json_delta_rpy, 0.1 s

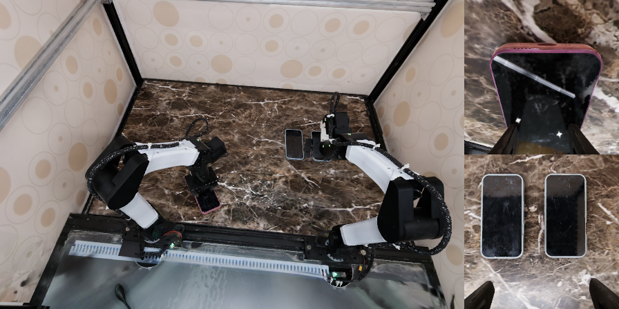R 333 -257 102, 48 0 -88, 1 -100 1, 94. L 160 157 30, -10 -3 -99, 51 -86 -2, 49. Camera -194 33 858, 53 4 -84, 9 -100 2

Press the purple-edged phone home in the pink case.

{"right": {"grip": 1.00}, "left": {"position": {"x": 0.1, "y": 0.1, "z": -1.2}}}
